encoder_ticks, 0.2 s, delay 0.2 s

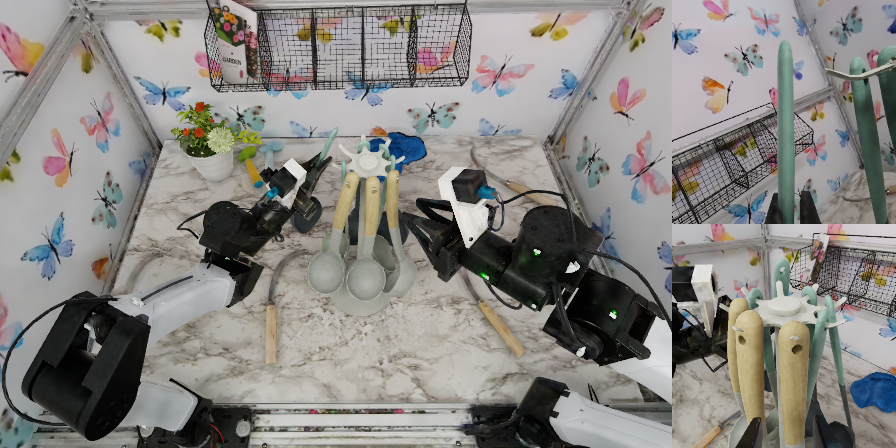R joints 47 50 58 -17 4 1, 223 -75 379, 71 69 -16, 70 -72 0, 29. L joints -28 83 40 66 19 15, 352 62 355, 62 -69 37, -58 -72 -37, 7. Camera -106 31 835, 56 1 -83, 0 -100 -2
2580,2622,2702,1855,2091,2057,29,1730,2995,2508,2801,2259,2220,7

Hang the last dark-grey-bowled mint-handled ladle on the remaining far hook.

2580,2622,2702,1855,2091,2057,30,1731,2991,2502,2815,2259,2225,0
